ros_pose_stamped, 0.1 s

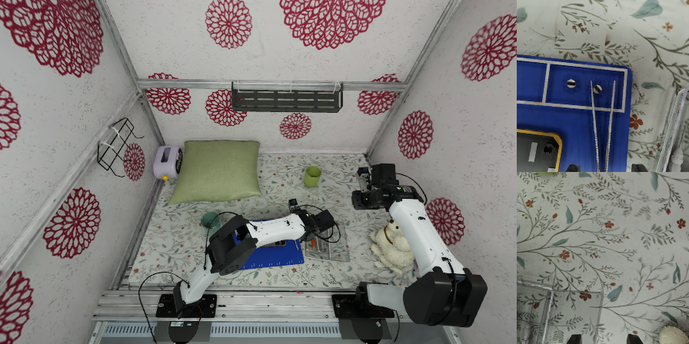R 314 -318 196, 50 -2 -86, 4 -100 5, 27. L 269 -89 64, 52 3 -85, 18 -98 8, 32. Camera -132 71 868, 66 -1 -75, 0 -100 2
right_pose: {position: {x: 0.3144, y: -0.3177, z: 0.1963}, orientation: {x: 0.965, y: 0.027, z: 0.261, w: 0.018}}
right_gripper: {position: 0.0272}
left_pose: {position: {x: 0.2690, y: -0.0890, z: 0.0643}, orientation: {x: 0.958, y: 0.097, z: 0.270, w: 0.012}}
left_gripper: {position: 0.0324}

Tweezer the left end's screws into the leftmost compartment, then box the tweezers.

right_pose: {position: {x: 0.3143, y: -0.3178, z: 0.1967}, orientation: {x: 0.965, y: 0.027, z: 0.262, w: 0.019}}
right_gripper: {position: 0.0281}
left_pose: {position: {x: 0.2688, y: -0.0891, z: 0.0604}, orientation: {x: 0.959, y: 0.096, z: 0.267, w: 0.009}}
left_gripper: {position: 0.0330}
